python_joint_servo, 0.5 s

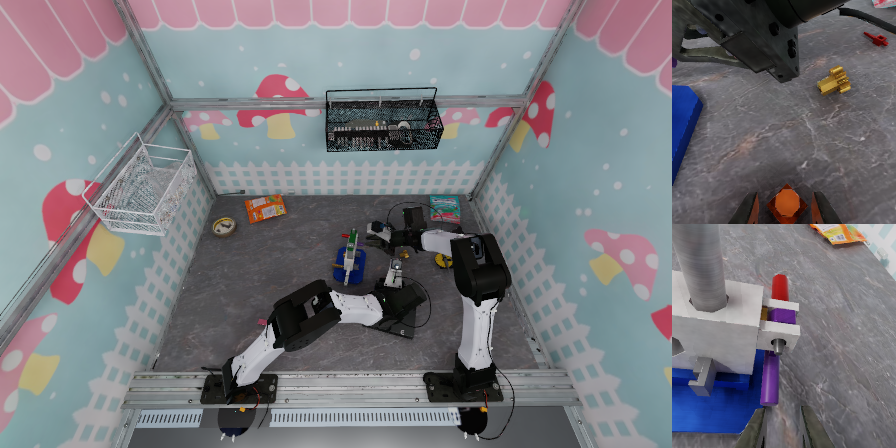R joints 12 121 75 -3 -51 -56, 452 -80 63, 25 84 -48, 96 -16 22, 23. L joints -68 130 84 -1 -47 -38, 313 -140 40, 85 -15 -50, -18 -98 -1, 33. Camera -125 46 876, 63 -1 -78, -1 -100 0
right.servo_j([0.202, 2.117, 1.308, -0.044, -0.885, -0.982])
right.gripper.move(0.023)
left.servo_j([-1.191, 2.266, 1.467, -0.023, -0.829, -0.667])
left.gripper.move(0.033)

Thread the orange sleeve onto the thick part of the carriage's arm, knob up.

left.servo_j([-1.193, 2.269, 1.474, -0.032, -0.836, -0.679])
left.gripper.move(0.000)
